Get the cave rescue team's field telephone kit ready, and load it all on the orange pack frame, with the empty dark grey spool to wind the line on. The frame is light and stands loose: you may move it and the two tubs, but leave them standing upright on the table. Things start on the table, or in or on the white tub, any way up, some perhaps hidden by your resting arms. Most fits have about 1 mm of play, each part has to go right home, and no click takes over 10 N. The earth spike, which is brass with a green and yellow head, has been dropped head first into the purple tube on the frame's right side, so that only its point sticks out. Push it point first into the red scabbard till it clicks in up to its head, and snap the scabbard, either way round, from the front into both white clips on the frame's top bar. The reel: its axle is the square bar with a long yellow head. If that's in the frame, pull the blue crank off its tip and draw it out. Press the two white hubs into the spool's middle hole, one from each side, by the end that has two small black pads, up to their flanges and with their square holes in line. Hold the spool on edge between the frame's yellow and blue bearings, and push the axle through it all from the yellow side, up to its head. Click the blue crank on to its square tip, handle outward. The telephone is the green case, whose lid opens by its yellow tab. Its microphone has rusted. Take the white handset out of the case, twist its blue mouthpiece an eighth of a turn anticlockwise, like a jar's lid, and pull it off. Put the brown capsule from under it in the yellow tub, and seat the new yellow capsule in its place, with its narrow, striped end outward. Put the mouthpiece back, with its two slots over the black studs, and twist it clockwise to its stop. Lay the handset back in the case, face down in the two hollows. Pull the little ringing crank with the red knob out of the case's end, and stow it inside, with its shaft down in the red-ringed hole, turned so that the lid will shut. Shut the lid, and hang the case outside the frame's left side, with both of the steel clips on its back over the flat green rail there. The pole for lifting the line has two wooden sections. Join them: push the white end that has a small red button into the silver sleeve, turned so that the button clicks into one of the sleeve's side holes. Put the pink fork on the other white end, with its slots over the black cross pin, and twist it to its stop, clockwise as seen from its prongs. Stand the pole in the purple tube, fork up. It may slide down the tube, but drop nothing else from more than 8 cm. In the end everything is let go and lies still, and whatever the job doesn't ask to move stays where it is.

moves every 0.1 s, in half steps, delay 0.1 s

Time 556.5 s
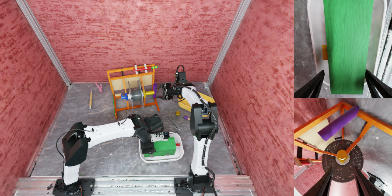C550 R514684410422553533516568429049 L505702330524597503509500400092

L517516494
L515516493
L515516493
L514516492
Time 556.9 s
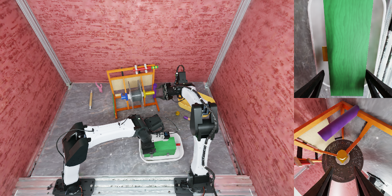C550 R514684410422553533516568429049 L506702330525597503508501400092

L514516492
L512516493
L512516493
L514516492
L514514492
L515514493
L515514493
L512514493
L518520491499502498500
L522524489
L523526488499504498500
L520524487
L517520490
L510510494
